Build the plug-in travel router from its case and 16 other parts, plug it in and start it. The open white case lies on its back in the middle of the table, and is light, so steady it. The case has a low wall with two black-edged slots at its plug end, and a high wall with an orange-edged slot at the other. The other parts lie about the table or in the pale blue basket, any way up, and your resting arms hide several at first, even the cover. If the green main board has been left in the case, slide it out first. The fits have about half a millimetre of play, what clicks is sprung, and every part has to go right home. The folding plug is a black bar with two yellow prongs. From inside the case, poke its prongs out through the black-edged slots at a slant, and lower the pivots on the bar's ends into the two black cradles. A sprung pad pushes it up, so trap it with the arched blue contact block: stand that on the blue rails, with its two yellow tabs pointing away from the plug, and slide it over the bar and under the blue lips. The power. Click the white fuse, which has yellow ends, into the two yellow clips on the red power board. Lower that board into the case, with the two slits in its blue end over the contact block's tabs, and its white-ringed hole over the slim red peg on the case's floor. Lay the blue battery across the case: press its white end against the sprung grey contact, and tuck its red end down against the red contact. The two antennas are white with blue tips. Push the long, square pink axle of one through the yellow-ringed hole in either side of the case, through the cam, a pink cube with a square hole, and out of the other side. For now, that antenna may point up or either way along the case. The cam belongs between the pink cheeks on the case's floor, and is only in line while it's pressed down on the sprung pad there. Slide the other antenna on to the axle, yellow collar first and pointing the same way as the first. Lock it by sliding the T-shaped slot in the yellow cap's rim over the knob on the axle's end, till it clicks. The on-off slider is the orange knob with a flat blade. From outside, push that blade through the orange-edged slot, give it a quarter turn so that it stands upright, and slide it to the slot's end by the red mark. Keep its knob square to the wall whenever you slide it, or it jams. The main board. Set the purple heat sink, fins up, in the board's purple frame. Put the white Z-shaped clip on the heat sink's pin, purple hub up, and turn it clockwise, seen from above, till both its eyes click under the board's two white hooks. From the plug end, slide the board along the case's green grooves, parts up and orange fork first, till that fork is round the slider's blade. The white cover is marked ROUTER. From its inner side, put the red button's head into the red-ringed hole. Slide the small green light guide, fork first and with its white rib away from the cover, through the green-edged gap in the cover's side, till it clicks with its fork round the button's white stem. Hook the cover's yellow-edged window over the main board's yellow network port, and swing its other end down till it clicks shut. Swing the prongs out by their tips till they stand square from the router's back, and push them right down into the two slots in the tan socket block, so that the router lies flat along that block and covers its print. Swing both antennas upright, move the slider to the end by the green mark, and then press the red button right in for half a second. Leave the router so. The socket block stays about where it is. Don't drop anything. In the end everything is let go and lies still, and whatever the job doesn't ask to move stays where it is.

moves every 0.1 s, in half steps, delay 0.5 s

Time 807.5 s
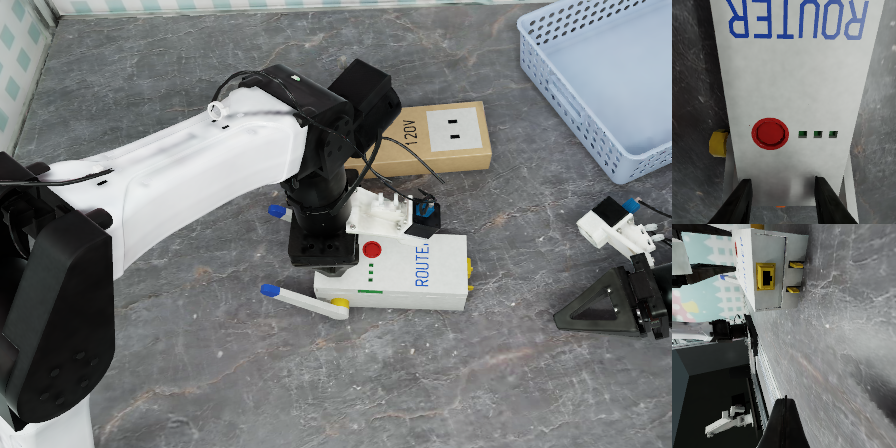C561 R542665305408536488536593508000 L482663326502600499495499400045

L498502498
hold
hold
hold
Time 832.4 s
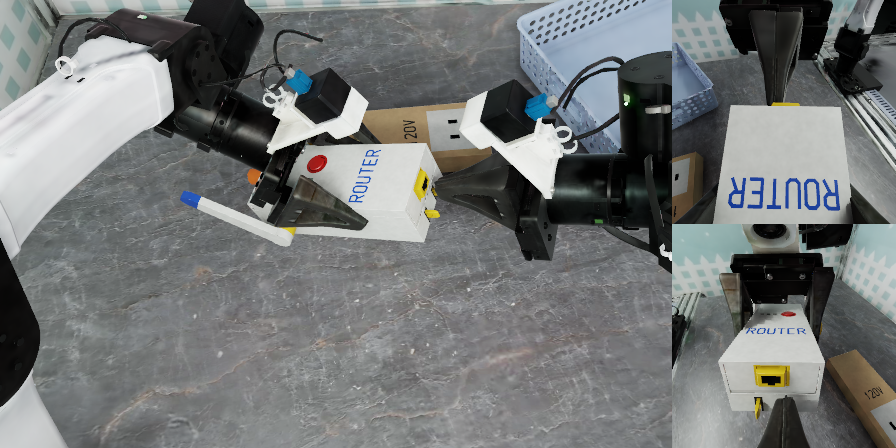C561 R509624322411537526529501596000 L494627325586543474471499404072

R508514502507502512500 L502502496
R508510502507500514500 L502502496
R508508502507500516500
R508508502507498516500
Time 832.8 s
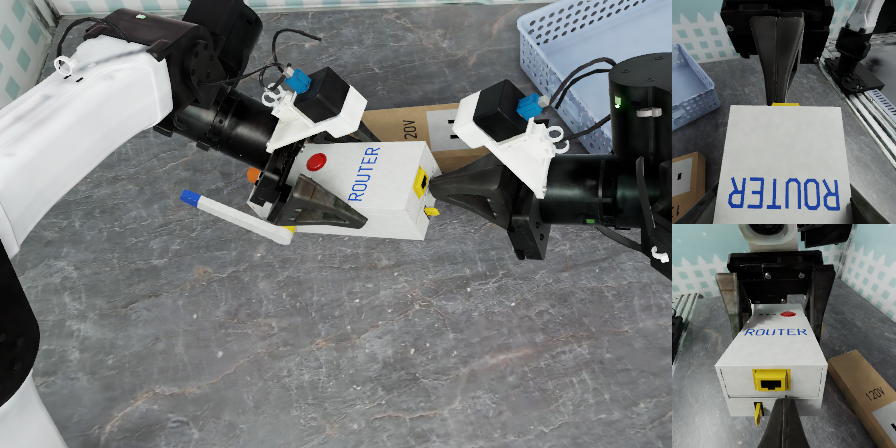C561 R509624323411536527530501596000 L494627325587543474471500404072

R510508501507498514500
R508504502507498514500
R508504502507500514500
R508504502507500514500
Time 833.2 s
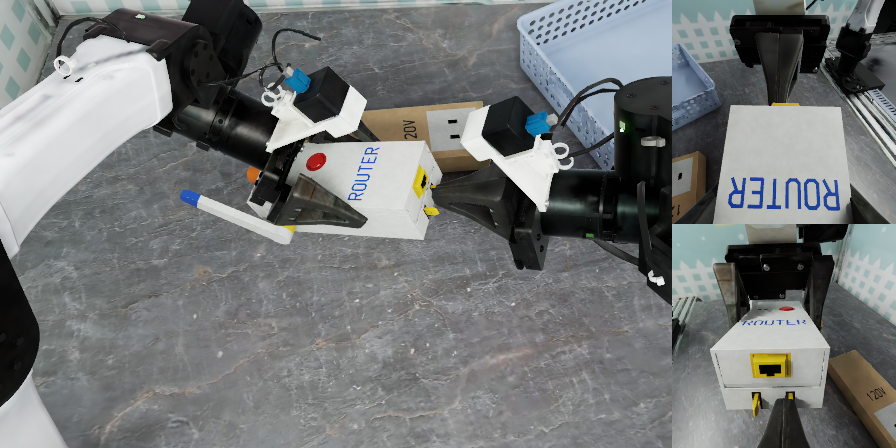C561 R509628323410531529531500595000 L494627325587543474472500404072

R504504498507498514500
R502500498507498514500
R498498496507496514500
R494498496507496514500
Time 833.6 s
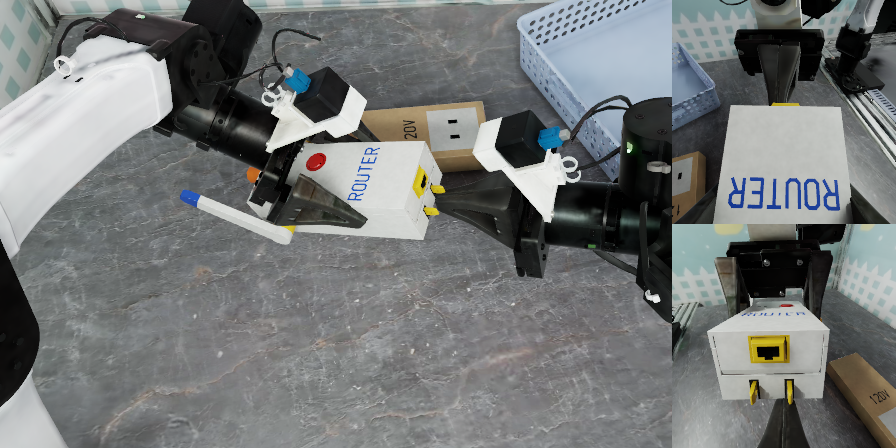C561 R510630323408525530531500595000 L494627325587543474472500404072

R494498496507496514500
R494500496507496512500
R492500496507498510500
R488502499504496508500
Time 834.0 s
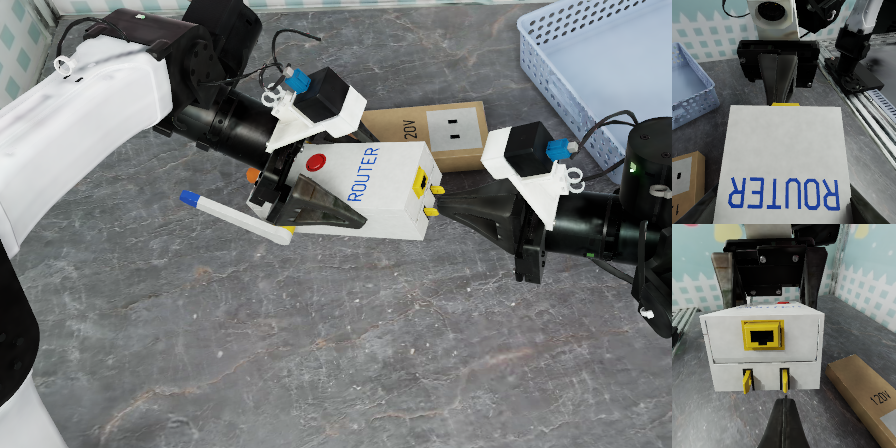C561 R510632323407520531532500595000 L494627325587543474472500404072

R482504499504496506500
R480508501
R484504501
R488498503
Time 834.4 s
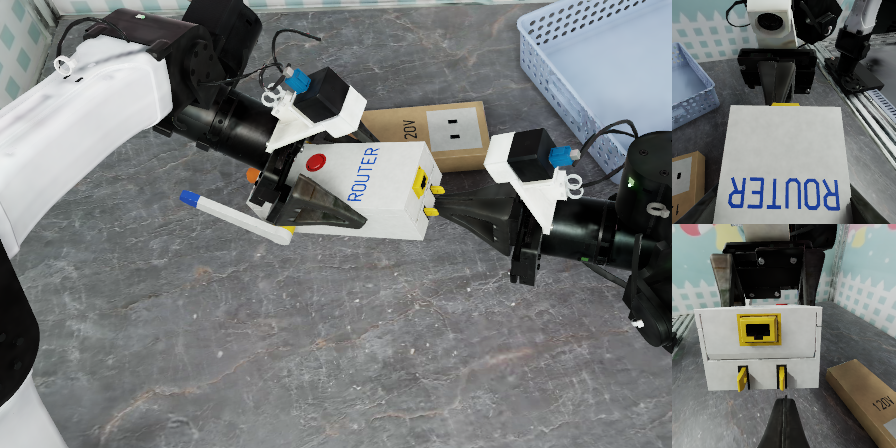C561 R510633324406514531532500595000 L494627325587543474472500404072

R500494506
R508492506502504502500
R520490503
R526490499
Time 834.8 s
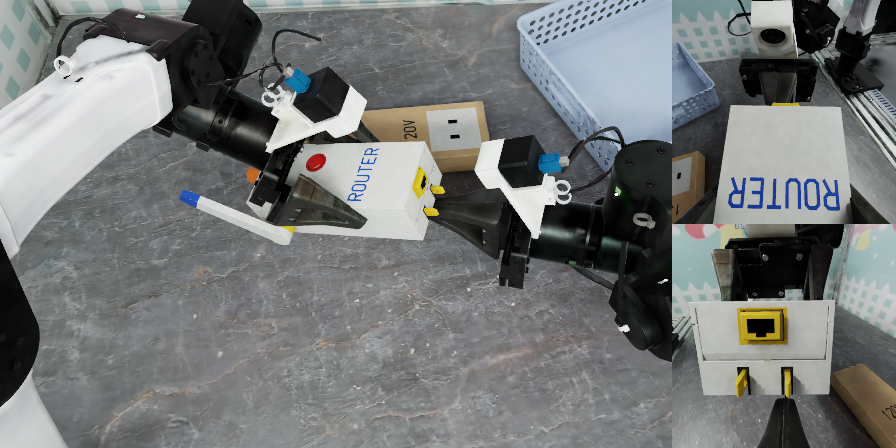C561 R507635324405512529530501596000 L494627325587543474472500404072

R530488494
R525488489
R521488485
R521492485
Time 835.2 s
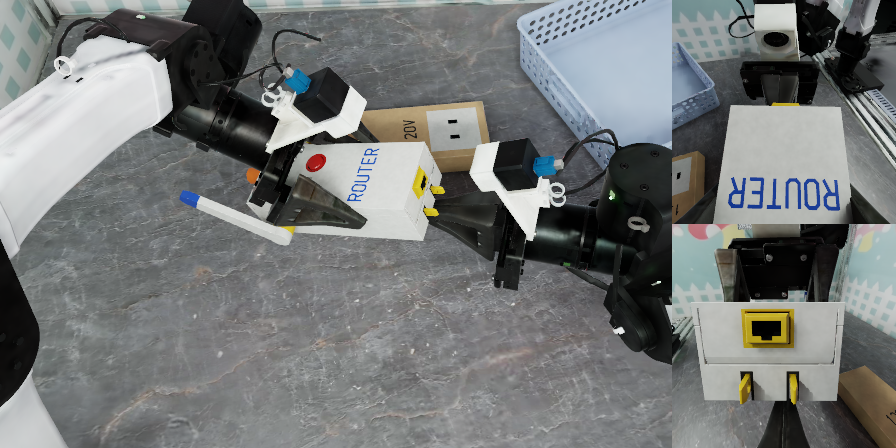C561 R506635324405512529529500596000 L494627325587543474472500404072

R523492485
R523494485
R517494485
R509498487
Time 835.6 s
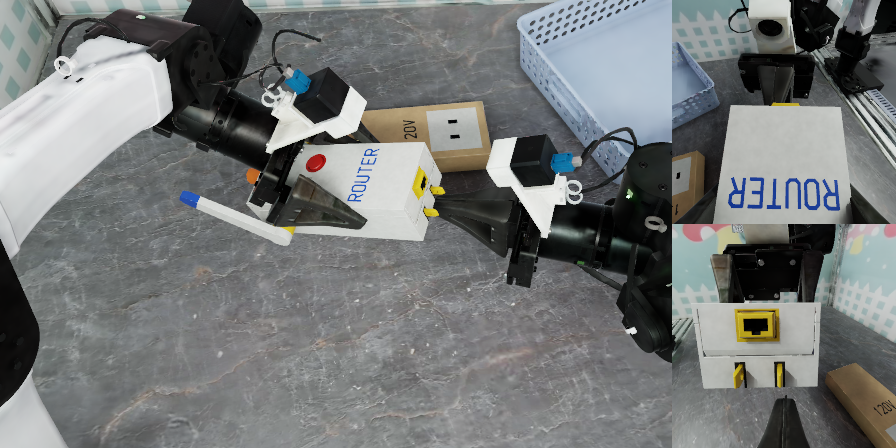C561 R510634324406511532532500595000 L494628325587543474472499404072

R505500488
R505500490
R505500490
R506498492
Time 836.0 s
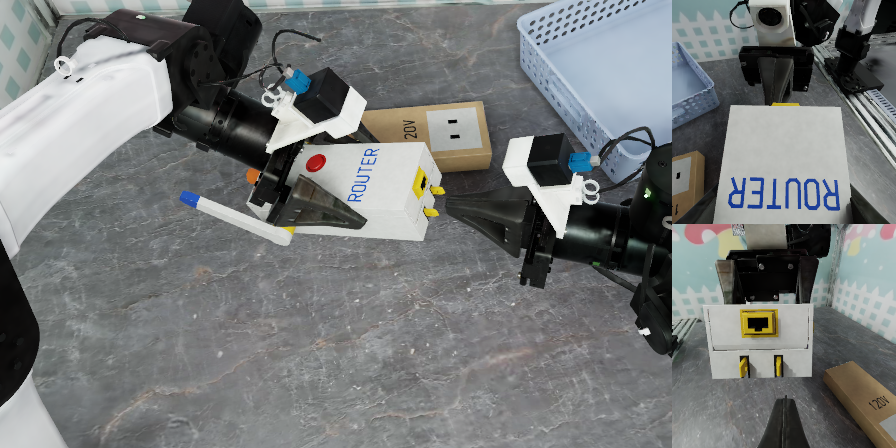C561 R513633324406511532532500595000 L494628325587543474472499404072

R506498494
R504498496
hold
hold
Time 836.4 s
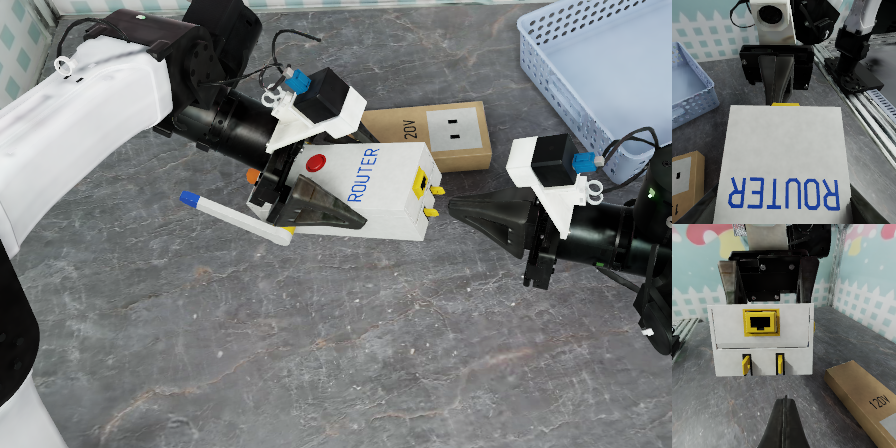C561 R513633323406511531532501595000 L494628325587543474472499404072

hold
hold
hold
R500498502
